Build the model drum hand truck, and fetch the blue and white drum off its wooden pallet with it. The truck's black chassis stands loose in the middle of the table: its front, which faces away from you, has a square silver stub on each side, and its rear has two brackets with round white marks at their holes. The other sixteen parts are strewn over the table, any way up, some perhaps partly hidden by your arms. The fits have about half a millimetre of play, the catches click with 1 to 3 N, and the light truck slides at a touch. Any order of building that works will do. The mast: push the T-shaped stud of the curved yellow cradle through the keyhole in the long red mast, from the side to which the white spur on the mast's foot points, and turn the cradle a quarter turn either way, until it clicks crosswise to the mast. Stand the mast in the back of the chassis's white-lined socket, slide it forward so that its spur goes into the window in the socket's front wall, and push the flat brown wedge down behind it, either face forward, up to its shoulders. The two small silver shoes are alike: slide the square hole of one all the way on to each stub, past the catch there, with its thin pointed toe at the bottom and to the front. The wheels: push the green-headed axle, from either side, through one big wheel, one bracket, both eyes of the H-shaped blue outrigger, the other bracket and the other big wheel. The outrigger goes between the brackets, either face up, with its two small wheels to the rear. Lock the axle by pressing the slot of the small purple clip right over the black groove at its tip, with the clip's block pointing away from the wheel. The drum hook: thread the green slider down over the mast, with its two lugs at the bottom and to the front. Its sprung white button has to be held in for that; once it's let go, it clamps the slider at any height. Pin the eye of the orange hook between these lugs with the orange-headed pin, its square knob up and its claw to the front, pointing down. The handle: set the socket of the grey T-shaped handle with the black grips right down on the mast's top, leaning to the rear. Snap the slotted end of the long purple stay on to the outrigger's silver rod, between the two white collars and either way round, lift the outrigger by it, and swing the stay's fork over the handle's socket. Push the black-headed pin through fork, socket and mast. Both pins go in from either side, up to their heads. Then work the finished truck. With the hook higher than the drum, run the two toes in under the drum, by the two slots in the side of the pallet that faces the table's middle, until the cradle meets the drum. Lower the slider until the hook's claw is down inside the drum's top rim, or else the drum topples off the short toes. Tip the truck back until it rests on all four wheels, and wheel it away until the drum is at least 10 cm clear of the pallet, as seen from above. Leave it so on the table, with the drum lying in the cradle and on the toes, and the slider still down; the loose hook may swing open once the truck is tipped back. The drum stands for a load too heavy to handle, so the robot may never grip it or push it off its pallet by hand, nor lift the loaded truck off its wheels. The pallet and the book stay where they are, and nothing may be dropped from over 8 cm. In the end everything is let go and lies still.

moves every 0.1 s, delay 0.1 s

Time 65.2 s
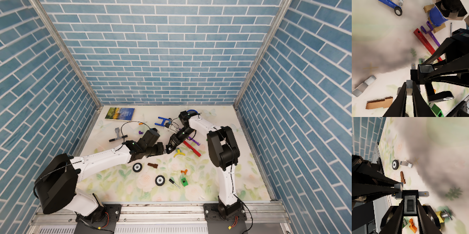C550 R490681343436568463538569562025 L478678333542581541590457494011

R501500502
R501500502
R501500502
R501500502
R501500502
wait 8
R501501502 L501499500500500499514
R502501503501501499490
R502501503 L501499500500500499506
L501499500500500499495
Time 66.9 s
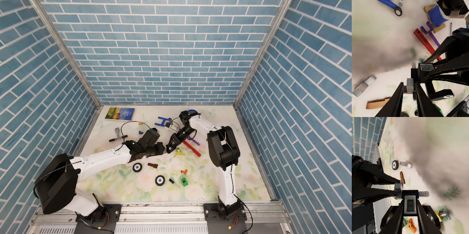C550 R491681344436568464538569562025 L478678333542581541590457494022

hold
hold
hold
hold
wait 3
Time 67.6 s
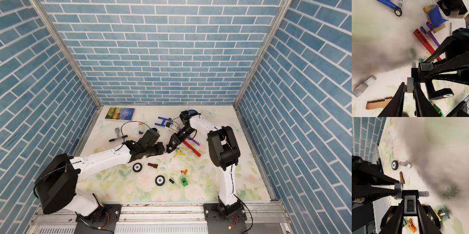C550 R491681344436568464538569562025 L478678333542581541590457494019

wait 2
L499497500
L498494500
R501499499 L494487500
R503499499 L491480500
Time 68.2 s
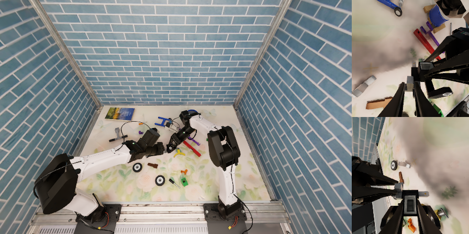C550 R491681344436568465539568562025 L478678333541581541590457494019

R512495495 L489478501500503503500
R520492490 L488478504500506507500
R532487484 L488489505499509511505
R538485481 L488499502498511515505
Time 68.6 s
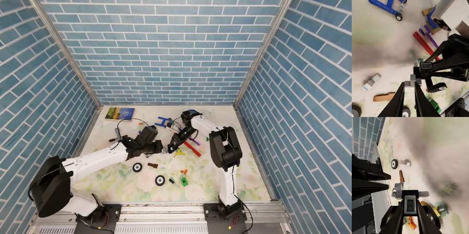C550 R497678342436568466540568562025 L475670335540583540591461490022

R536486480 L488509500496511516500
R535488476 L486517499494513519500
R535489473498497500490 L484520499493515521500
R529492475498497499490 L482519499492517522500
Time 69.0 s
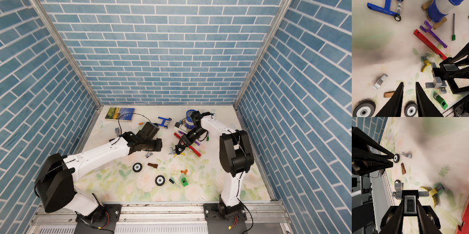C550 R508673337435569467540567562025 L473672335531590531594474480024

R521495480497497499490 L482517499492518522500
R510498486498497500490 L480516498491519522505
R505502489497497500490 L478516497491519522505
R503503491496498500490 L476515495490520522500
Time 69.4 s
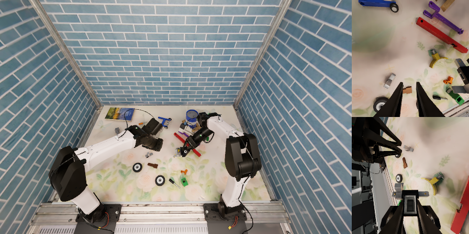C550 R512672335435569467539567563025 L471674337522595522593487466028

R503502492496498499490 L475515494489520522500
R502502493496499499490 L475513494488521522500
R502502493496499499490 L474512493487521521500
R502502495497499500490 L473511492485521520500
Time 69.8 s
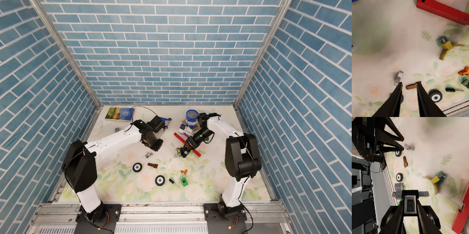C550 R512672334436569466539567563025 L468676338509599511586498449028

R502502496 L472510490484521520500
R501502497 L473509490484521518506
R501503499 L474508488484520517506
R500503499 L475506488486516514500
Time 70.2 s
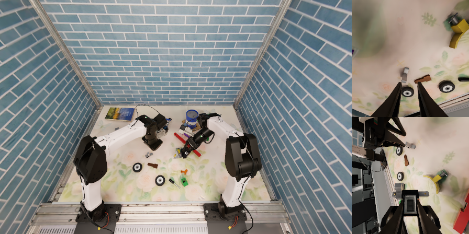C550 R512672333436568465538568563025 L464677338496600499575502434033

R500503500 L477505489486515513500
R500502500 L477504490486514513500
L479504491487513512500
L480504491488511511500
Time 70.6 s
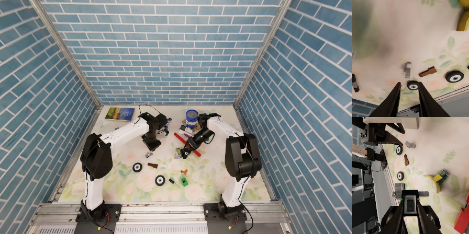C550 R512672333436568464538568562025 L461677338487599491564501423034

L481503490488509510500
L484503492490506508500
L485503493492504507500
L486504493494502506500
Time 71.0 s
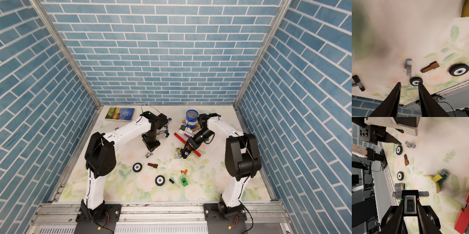C550 R512672333436568464538568562025 L460677337484598487560499420034

L488503494495501506500
L489504494495501505500
L489504494495501505500
L490504495496500505500
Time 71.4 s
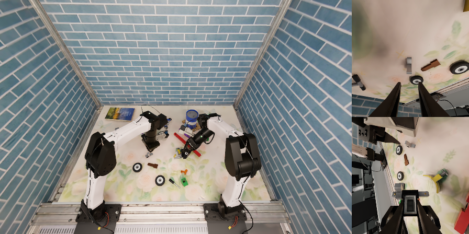C550 R512672333436568464538568562025 L459677337482597486559499419034

L493503496497500504500
L496502498498500502500
hold
hold
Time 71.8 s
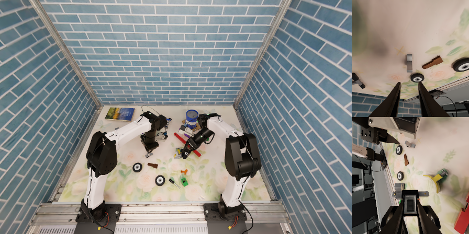C550 R512672333436568464538568562025 L457678336479596483559499419034

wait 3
L502504500
L502509499
L501515499
L499521499
L499521500
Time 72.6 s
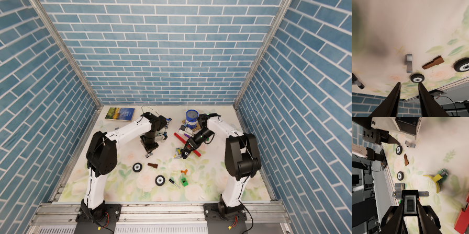C550 R512672333436568464538568562025 L456681335478596481559498419034

L501515503
L502513504
L502513503
L501515501
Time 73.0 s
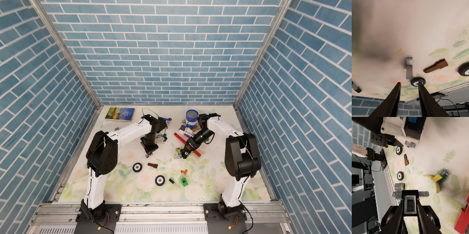C550 R512672333436568464538568562025 L456684335478596482559498419034

L500515501
L501512502
L501511502
L501512501
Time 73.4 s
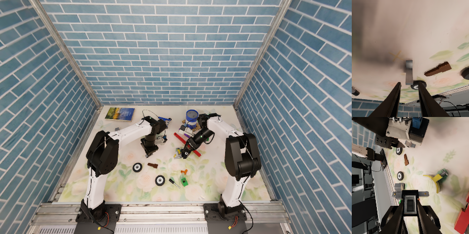C550 R512672333436568464538568562025 L456686335478596482559498419034

L500510501
L500508500
L501506501
L501505501
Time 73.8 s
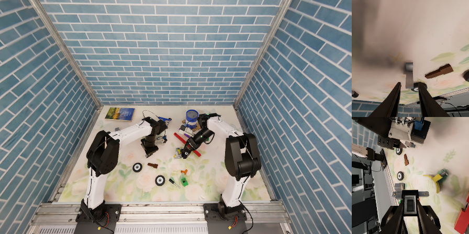C550 R512672333436568464538568562025 L456687335478596482559498419034

L500505500
L500505500
L500504500
L501502501
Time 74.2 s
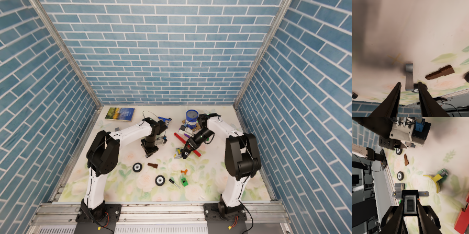C550 R512672333436568464538568562025 L455688335478596482559498419034

hold
hold
hold
L500500499500500500466
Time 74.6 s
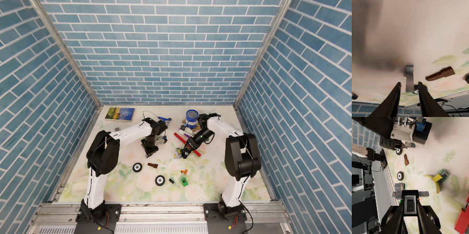C550 R512672333436568464538568562025 L456689336479596483559499419024

L500500499500501500466
L500500500500500500486
L500500500500500500487
L500500500500500500487
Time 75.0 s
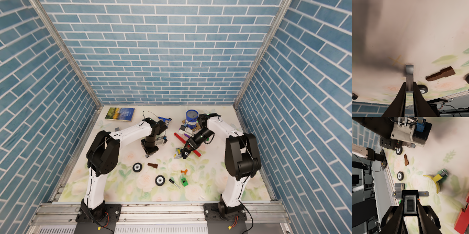C550 R512672333436568464538569562025 L456689335479596483559499419013

L500500499500500500487
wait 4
R497501497501500497490 L501495499
R495501493502500495490 L501491499500501500490
R492502484504500489490 L501484499
R490502476507500483490 L501478499
R489500470510500477490 L502476499
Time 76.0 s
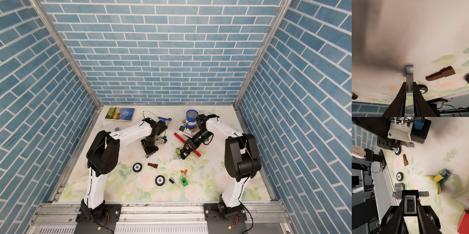C550 R510674329440572464542566561025 L455688335478596482559498419013

R490500473513501475490 L502477500
R493504476513503473490 L502481499
R495508478513504471490 L502484499
R497508480514505471490 L502484500
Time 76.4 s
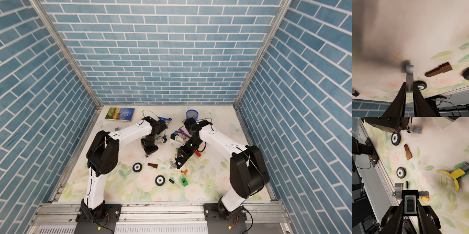C550 R503673316462587469554548569025 L455686335478596481559498419013

R497507481516506471490 L503485501
R498505482517506471490 L503485501
R499504483518507471490 L503486501
R498502487519508473490 L502489501
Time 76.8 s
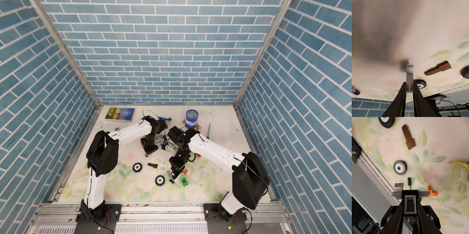C550 R499675306483596476561530573025 L456684335478596482559498419013

R496498492521508476490 L501493500
R491496503525510482490 L500497500
R488496511528510487490
R485494519531511493490
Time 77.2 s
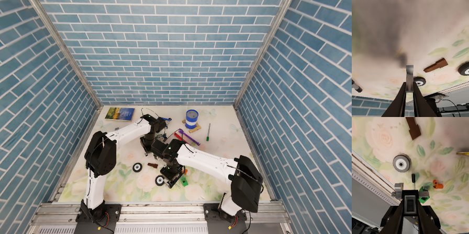C550 R495674298502600491568505573025 L456682335479596483559499419013

R480490525534512498490
R475488529536511502490 L500501501500499500490
R471486531538511504490 L500501501500497499490
R469484532539511505490 L502498499499493498490
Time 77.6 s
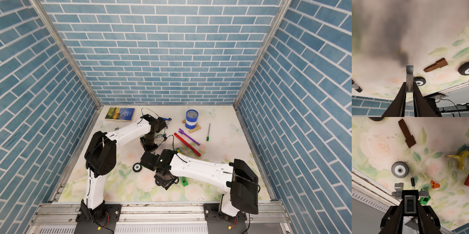C550 R490674298504599511572490569025 L456682335479596483559499419013

R468482532539511506490 L505496497499489496490
R467479533540511507490 L508492495499483494490
R467477533541511508490 L511489494498478492490
R468475533541510509490 L512486494497474490490
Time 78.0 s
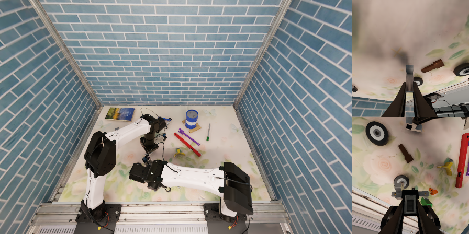C550 R482673300503594535576475560025 L457681334484597481566496425013

R468473532541510509490 L512485493496472490490
R473472530537509509490 L513484493495471490490
R477470528533508509490 L514483492495471490490
R485471525527506508490 L515483493494471490490
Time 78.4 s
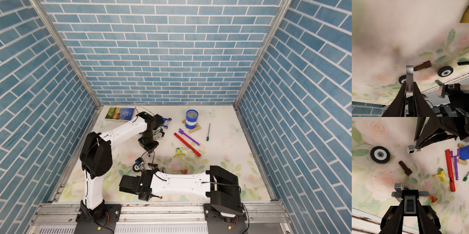C550 R475673302503584554579466550025 L459677332497597476582488444013

R490471522523505507490 L515482493493471490490
R492473520520504506490 L515482493492471490490
R492475518518503505490 L515481493491471490490
R492476517517502505490 L516479494490471490490
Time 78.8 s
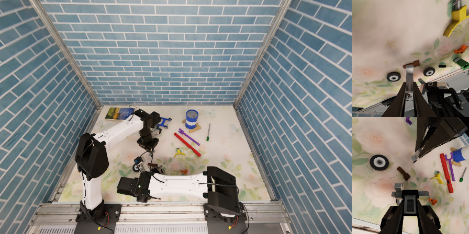C550 R474672304503582558581465546025 L463672329512595472592479467013

R492477516517502504490 L516478494489471490490
R494478515516502503490 L516477494488472490490
R497481514514502502490 L516476494488472490490
R500485514512502501490 L515474495487473490490
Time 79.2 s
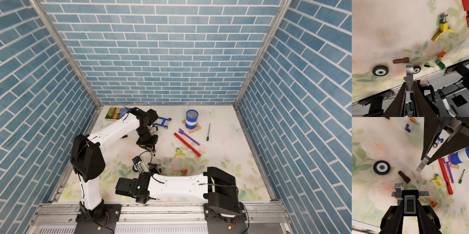C550 R472668305499577563583465544025 L466665326529591469595469496013

R503490512510502499490 L515473495486473490490
R504492509508502499490 L515473495485473490490
R504494507506501499490 L515472495484474490490
R503497504503501499490 L517477493485476490490
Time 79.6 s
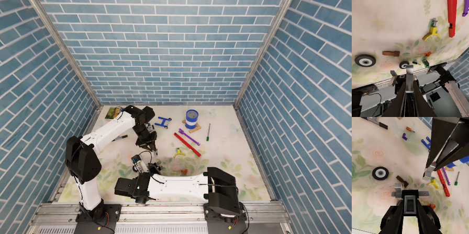C550 R472666307500573568584463540025 L469659324541585467591463519014

R502499502 L519482492485479491490
L521494491488484492490
L521506492491489494490
R502501500 L520513494494492495490
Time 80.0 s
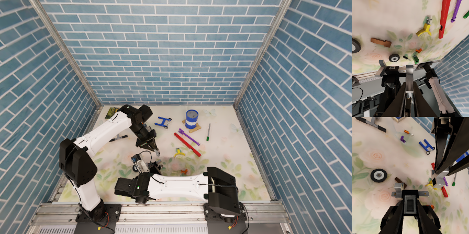C550 R472666308500572569584462539025 L473656321551579466584462539014

R502501500 L520512496496494495490
L517508499498496495490
L515505500499497495490
L513505500499498496490
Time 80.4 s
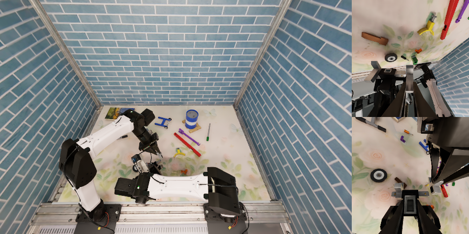C550 R472666307500572569583462539025 L476659320553578466582462542014

L513507498499498496490
L513507497499499496490
L512507497499499496490
L510504499499499496490
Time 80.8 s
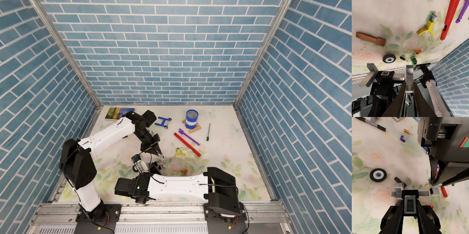C550 R472666307501572569583461539025 L477661319553578466582462543014

L508502500499499496490
L507501500499499497490
L507501499499499497490
L507501499499499497490
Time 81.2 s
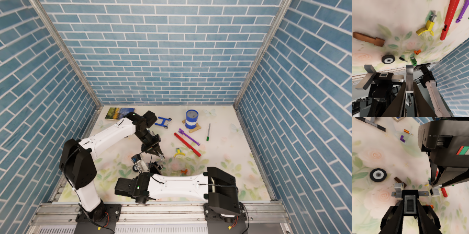C550 R472666307501572569583461539025 L478661319553578467582462543014

L507501499499499497490
L505501499499499497490
L504500500
L502500500
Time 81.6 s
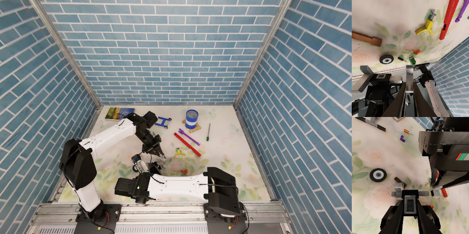C550 R472666307501572569583461539025 L479662319555576466581461544014

hold
hold
hold
hold
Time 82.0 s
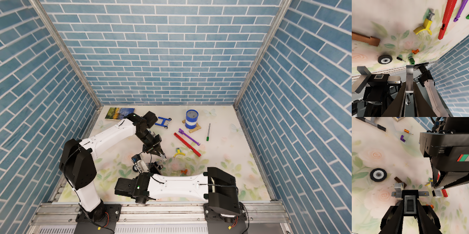C550 R472666307501572569583462540025 L479661319556576467580460544014

L498500500497502499490
L496500500494503498490
L495500500490505496490
L495501500487507495490
L494504501487507496490
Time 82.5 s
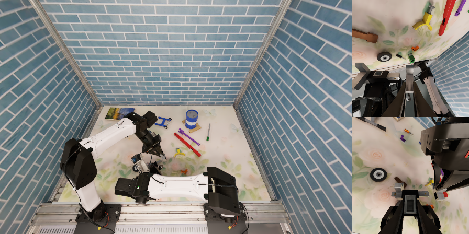C550 R472666307501572569583462540025 L479660319558571459580459543013

L494505498489506497490
L495503497492504499490
L496502497495502500490
L496503500496501500490
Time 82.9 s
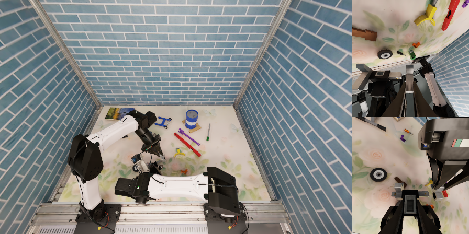C550 R472666307501572569583462540025 L478660318558567454581459542013

L496504502496500501490
L496505502496500501490
L497505502497500501490
L499504501
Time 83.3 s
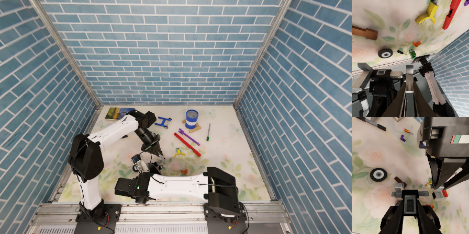C550 R472666307501572569583461540025 L477661319558566452581460542014

hold
hold
hold
hold
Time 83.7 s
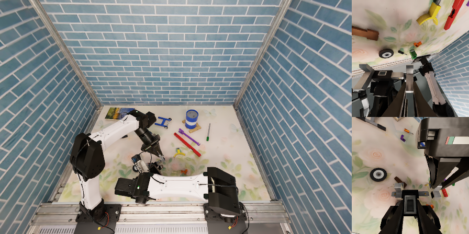C550 R472666307501572569583461540025 L477661319557566451581460542014

hold
L499502500
L497503499501500501490
L497503499
L497503499
L497503499
L496504499
L497503499
L498501500
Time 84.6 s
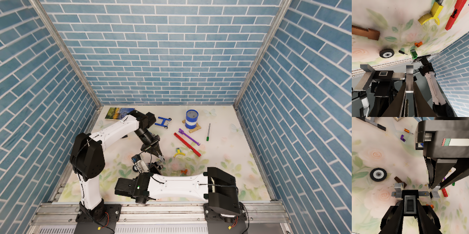C550 R472666307501572569583461540025 L477662318557566450582462543014

hold
L499498501
L499498501
L499498500
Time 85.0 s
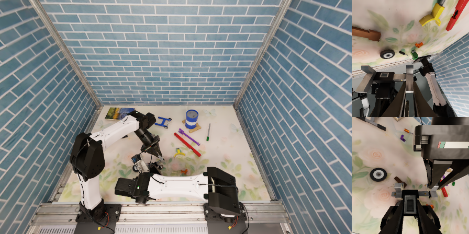C550 R472666307501572569583461540025 L477663318557566451582461543014

L499498500
L499498500
hold
hold
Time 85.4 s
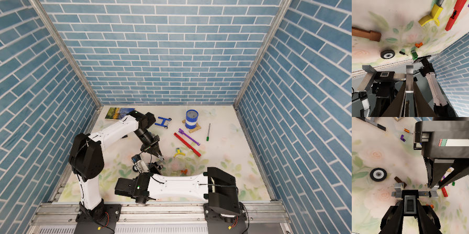C550 R472666307501572569583461540025 L477662318557567452582461542014

hold
L501500499502499502490
L502501499504499503490
L503501499504498503490
L503501499504498503490
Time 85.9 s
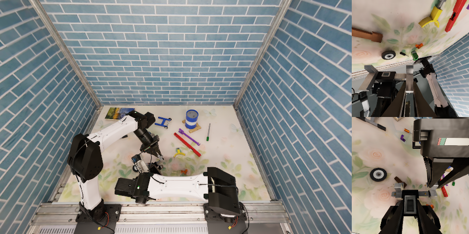C550 R472666307501572569583461540025 L476662319556569455582460542014

L504502499502498502490
L504502498
L503502499
L502501499
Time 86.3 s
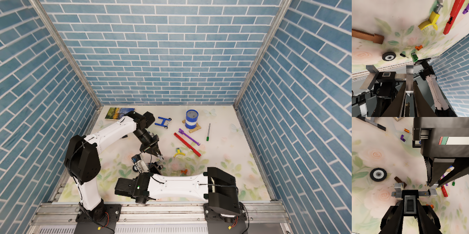C550 R472666307501572569583461540025 L476662319556571457582461542014

L502501499
L502501499
L502501499
L502501499
L502501499
L502501499
L502501499
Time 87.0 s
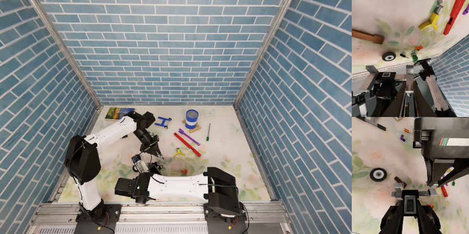C550 R472666307501572569583461540025 L476662319556571457582461542014

hold
hold
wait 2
L501500499502498501490
L502500498505496503490
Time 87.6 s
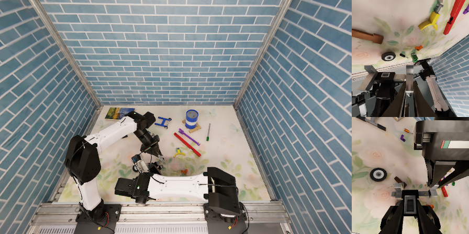C550 R472666307501572569583461540025 L477663318556571458582462543014

L502500497506496503490
L502496500506496502490
L501497503504497501490
L499499503503498501490
